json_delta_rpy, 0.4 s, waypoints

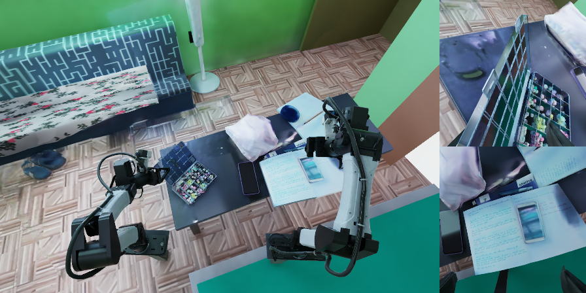R 277 -349 310, 47 1 -88, 2 -100 0, 92. L 289 252 89, 65 -56 -51, -29 -80 52, 63. Camera -142 -20 993, 52 2 -85, 3 -100 -1

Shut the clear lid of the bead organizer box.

{"right": {"position": {"x": 0.1, "y": 0.2, "z": 0.2}, "rotation": {"roll": -0.1, "pitch": -0.1, "yaw": 0.2}}, "left": {"position": {"x": 7.0, "y": 0.1, "z": 12.2}, "rotation": {"roll": 1.5, "pitch": -2.4, "yaw": -0.1}, "grip": 0.69}}
